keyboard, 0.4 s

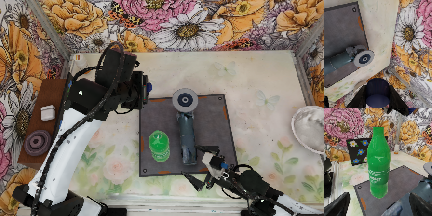R 59 718 170, -87 6 49, 49 1 87, 93. L -77 575 356, 34 76 55, 4 -59 80, 32. Camera 910, -4 89 45, 100 5 0

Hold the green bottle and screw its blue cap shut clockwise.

R> a4 f5 s1 e1 L> a4 r1 k1 q2 j1 x32
